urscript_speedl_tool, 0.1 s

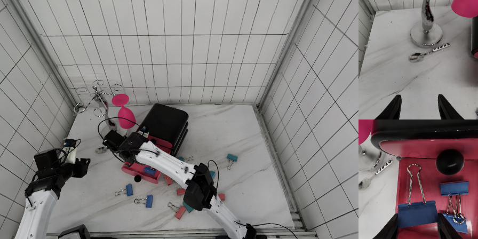R -176 742 434, -4 87 50, 94 20 -27, 51. L -412 745 403, 6 66 75, 100 -1 -7, 51. Camera 901, 0 76 65, 100 0 0

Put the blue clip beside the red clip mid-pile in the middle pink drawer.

speedl(in_tool([-0.009, -0.010, -0.004, 0.04, -0.01, -0.02]), a=5) # right
rq_move(232) # right
speedl(in_tool([0.000, 0.000, 0.000, 0.00, 0.00, 0.00]), a=5) # left
rq_move(110) # left
